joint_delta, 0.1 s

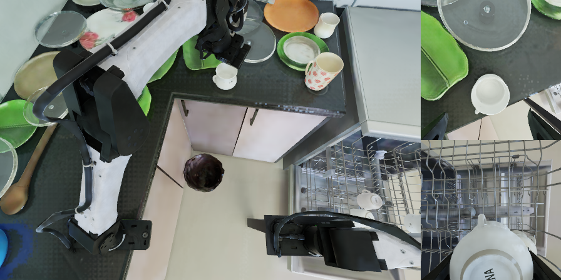R joints -86 150 82 -2 0 13, 32 -742 -183, 3 -35 -94, -98 15 -9, 75. L joints -31 136 133 -62 1 0, 479 -31 131, 37 -23 -90, -52 -85 1, 92. Camera 54 -3 553, 36 2 -93, 2 -100 -1

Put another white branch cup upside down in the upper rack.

R484576565540549462496 L496512497498493499500
